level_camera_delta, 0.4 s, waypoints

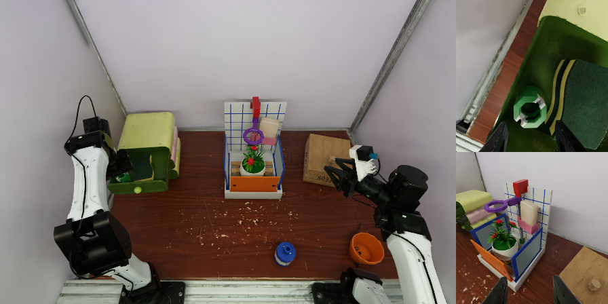R 311 576 414, -56 21 80, 82 1 57, 44. L -376 652 448, -17 94 30, 87 0 50, 49. Camera 883, -1 78 63, 100 1 0

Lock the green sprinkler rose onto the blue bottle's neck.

R500500500500500500499 L496517509501500501501
